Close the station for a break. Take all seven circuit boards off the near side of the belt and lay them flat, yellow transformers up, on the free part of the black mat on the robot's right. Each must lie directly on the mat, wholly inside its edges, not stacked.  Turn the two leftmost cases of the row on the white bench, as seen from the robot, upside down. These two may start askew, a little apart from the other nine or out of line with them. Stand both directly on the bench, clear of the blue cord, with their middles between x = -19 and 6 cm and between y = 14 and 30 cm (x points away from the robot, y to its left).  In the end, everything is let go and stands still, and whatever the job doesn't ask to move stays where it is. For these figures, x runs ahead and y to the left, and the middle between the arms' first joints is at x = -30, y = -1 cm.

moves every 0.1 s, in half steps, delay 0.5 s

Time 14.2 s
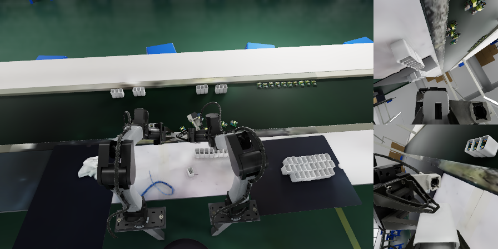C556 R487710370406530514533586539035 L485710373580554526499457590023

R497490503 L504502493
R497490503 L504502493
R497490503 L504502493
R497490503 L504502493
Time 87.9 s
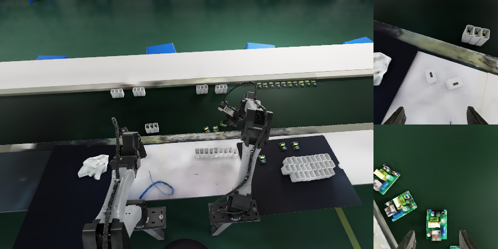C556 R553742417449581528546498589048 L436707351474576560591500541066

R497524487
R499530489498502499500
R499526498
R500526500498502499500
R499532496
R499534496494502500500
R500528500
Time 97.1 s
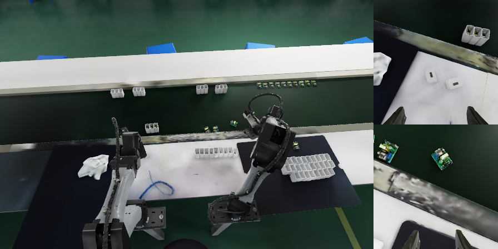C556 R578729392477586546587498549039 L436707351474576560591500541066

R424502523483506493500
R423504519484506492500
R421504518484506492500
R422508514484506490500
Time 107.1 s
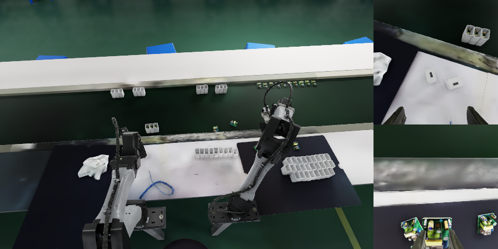C556 R605731386506598516599493509025 L436707351474576560591500541066

R509528488498498508490
R506526493498498508490
R505532495498498508490
R502528501498498506490
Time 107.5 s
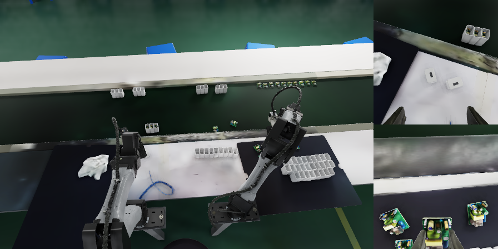C556 R612734380505599514600494505025 L436707351474576560591500541066

R503520503
R503518505501498504490
R504518507
R504518507501500504490
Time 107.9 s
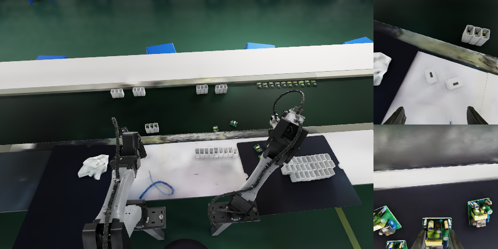C556 R613738377503599511600497505025 L436707351474576560591500541066

R504518507
R506516510501500504490
R508508510
R508504510
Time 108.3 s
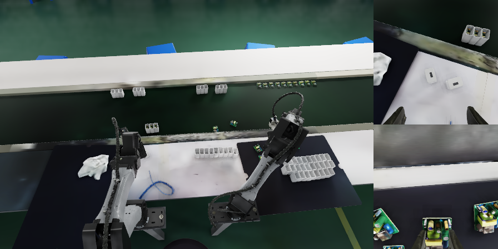C556 R613741377501600509600498505025 L436707351474576560591500541066

R506500510
R506498510
R506498510506500502524
R506498510505500503524
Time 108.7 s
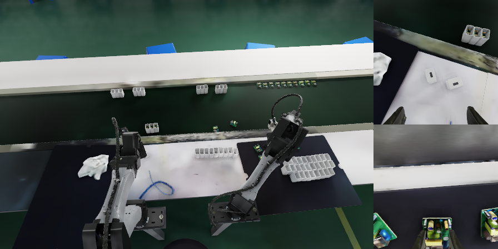C556 R613744376500600507600500505025 L436707351474576560591500541066

R506498508503500503521
R503500505
hold
R494504498
R495504497
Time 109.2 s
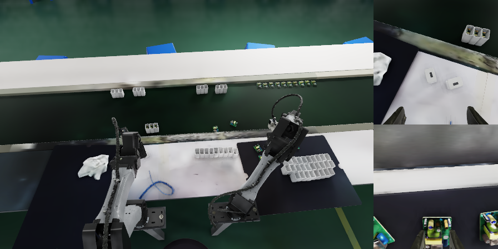C556 R613744377500600508600500505037 L436707351474576560591500541066

R497502497
R497502497
R497500497
hold
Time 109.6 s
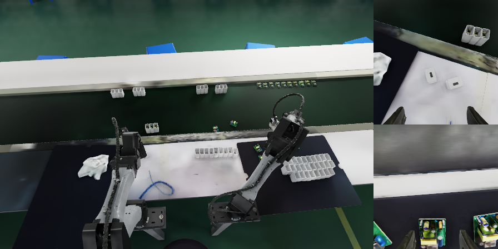C556 R615744378499600510600500505048 L436707351474576560591500541066

R501458504508500494500
R508414510516500486500
R495386519524500481500
R484364529528502479500
R464390542525502482500
R444428556520500489500
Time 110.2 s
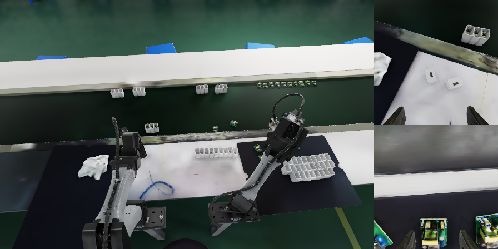C556 R614744378499600509600501505048 L436707351474576560591500541066

R427466557512500495494
R427480555511504497494
R433488551509506498500
R438494548509508498500
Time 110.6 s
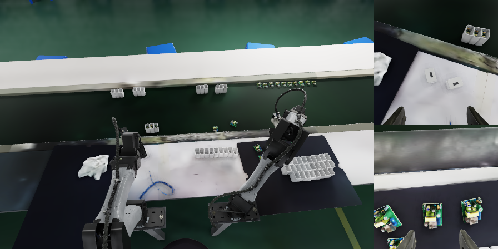C556 R614731380505598518600494505048 L436707351474576560591500541066

R439506542507508498500
R440520540502508499500
R436520539502506499500
R432518540504506499500
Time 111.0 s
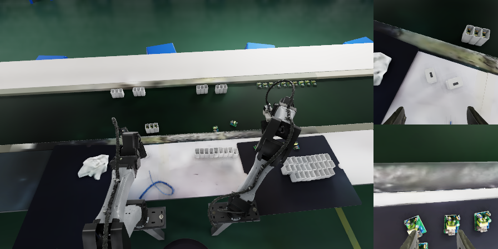C556 R602727388505597522599493508042 L436707351474576560591500541066

R429506541507506498500
R429498543511508499500
R427500541511508499500
R426500538511508499500
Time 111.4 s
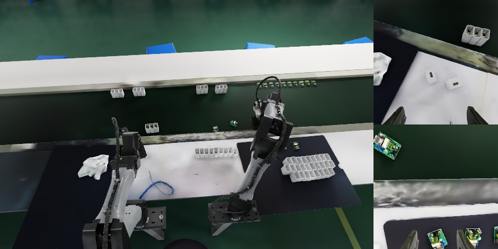C556 R590728394503597524599495509042 L436707351474576560591500541066

R425502534509508498500
R421504531509508498500
R423508527508508500500
R423510527508508500500
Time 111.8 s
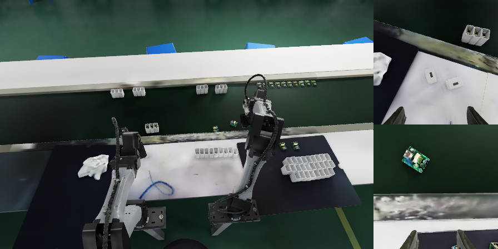C556 R577729400501597525599497510042 L436707351474576560591500541066

R424516523506510502500
R425520519506510502500
R431522519504510501500
R441520520506510500500
